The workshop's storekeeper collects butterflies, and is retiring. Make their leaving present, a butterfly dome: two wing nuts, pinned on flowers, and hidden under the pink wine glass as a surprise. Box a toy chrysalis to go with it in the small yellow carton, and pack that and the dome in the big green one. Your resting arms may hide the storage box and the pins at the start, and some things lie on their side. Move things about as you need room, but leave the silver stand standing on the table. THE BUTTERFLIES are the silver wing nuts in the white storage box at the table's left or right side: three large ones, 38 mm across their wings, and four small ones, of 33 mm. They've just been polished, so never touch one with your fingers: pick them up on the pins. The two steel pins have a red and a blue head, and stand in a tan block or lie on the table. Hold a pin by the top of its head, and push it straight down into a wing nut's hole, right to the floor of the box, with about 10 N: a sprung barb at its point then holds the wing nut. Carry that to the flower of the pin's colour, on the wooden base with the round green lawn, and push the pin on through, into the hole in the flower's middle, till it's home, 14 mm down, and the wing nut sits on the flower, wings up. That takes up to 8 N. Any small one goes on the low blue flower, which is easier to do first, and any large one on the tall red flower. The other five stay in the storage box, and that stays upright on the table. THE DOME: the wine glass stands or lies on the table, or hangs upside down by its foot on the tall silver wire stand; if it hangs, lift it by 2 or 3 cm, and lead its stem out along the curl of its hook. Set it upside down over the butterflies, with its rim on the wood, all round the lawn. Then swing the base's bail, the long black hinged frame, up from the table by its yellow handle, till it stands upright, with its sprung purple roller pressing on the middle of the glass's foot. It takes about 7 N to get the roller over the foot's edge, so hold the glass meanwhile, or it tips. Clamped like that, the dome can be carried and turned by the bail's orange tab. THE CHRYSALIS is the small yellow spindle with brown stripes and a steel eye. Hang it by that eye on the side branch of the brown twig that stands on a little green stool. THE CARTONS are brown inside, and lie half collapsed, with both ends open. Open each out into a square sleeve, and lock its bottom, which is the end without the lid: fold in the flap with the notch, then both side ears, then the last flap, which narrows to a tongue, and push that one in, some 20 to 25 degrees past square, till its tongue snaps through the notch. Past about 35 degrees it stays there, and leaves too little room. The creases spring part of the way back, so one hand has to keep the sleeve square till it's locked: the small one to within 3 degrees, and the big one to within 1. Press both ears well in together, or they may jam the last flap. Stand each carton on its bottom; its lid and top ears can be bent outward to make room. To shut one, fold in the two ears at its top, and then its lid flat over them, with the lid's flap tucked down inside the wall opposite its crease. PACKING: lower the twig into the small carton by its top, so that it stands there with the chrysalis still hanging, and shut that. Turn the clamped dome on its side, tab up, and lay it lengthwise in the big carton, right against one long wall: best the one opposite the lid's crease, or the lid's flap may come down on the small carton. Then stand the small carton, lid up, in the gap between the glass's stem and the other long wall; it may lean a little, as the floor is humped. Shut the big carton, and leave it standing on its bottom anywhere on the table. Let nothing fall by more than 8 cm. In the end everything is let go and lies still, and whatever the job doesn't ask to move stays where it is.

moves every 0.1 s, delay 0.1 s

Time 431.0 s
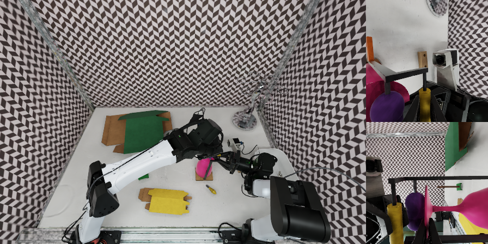C551 R530658329405499532499600501005 L536651333561572534577436500014

R499514495489498502496
R499514495489498502496
R499514495489498502496
R499514495489498501496
R499514495489498501496
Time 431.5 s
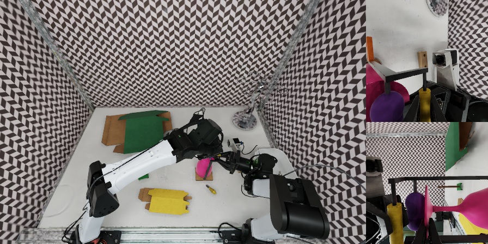C551 R530658329405498532498600501005 L536651333561572534576436500014

R499514495489498501496
R499514495489498502496
R499514495490498502496
R499514495489498502496
R499514495489498502496
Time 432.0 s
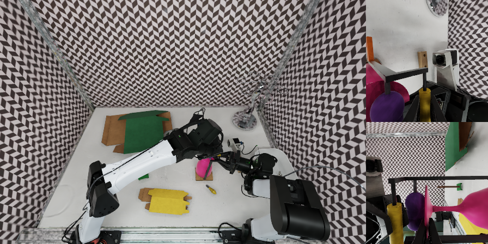C551 R530658329405498532498600501005 L536651333561572534577436500014

R499514495489498501496
R499514495489498501496
R499514495489498501496 L495500499500498502500
R499513496490498502496 L491499499500498503500
R499513496490498502496 L492498500500498503519
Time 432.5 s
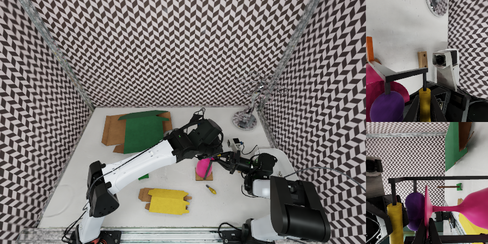C551 R530658329405499532499600501005 L536651333561572534577436500014

R499514496489498502496 L493497500500497503519
R499514496489498502496 L497494499500498502512
R499514496489498502496 L497498498499499504500
R499514496489498501496 L492487494498499503500
R500514496489498501496 L487476490
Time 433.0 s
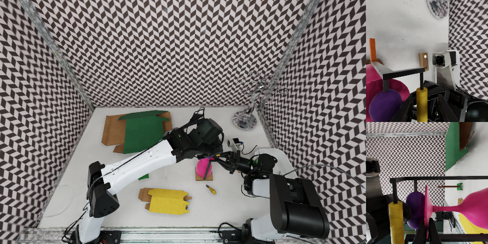C551 R530658329405498532498600501005 L535650333558573536578438501032

R499513496490498501496 L480468488501502501500
R500513496490498502496 L475460488503505501500
R500513496490498502496 L466458489507513503500
R500514496489498502496 L459458491510520504500
R500514496489499501496 L450464492512526505505
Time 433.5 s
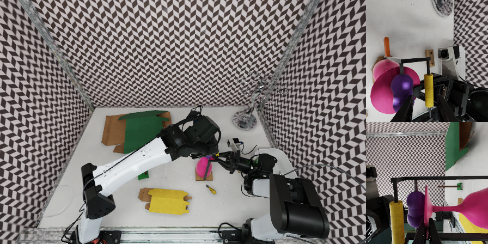C551 R530658329405498531498600501005 L526644330554577534583444493032

R499514496489499501496 L444473492513529506505
R500506498495500501496 L441481490513531506505
R501499501501501500496 L440484488513533505500
R501497501 L440488488513533505500
R501494501 L440491488514533504500
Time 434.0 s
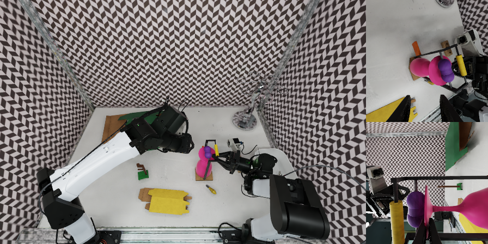C551 R530658329405498531498600501005 L500642331552581527583459462038

R501492501 L441495487514533504500
R500489500 L442498486513533504500
R499480507501508500496 L443502487513533503500
R498471513502516500496 L444506486513533503500
R497474522503525500496 L446511485513534504500
